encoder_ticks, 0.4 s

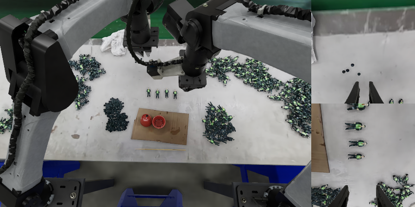R joints 36 114 90 -62 0 -54, 313 -81 69, 4 3 -100, 100 0 4, 43. L joints -31 143 132 -74 2 -28, 429 48 48, 6 -7 -100, -5 -100 7, 17. Camera 58 -4 548, 36 3 -93, 2 -100 -2
2459,3350,3067,1339,2044,1432,43,1696,3674,3546,1207,2070,1731,17

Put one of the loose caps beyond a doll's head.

2348,3233,2975,1325,2038,1311,43,1692,3701,3574,1178,2051,1696,17
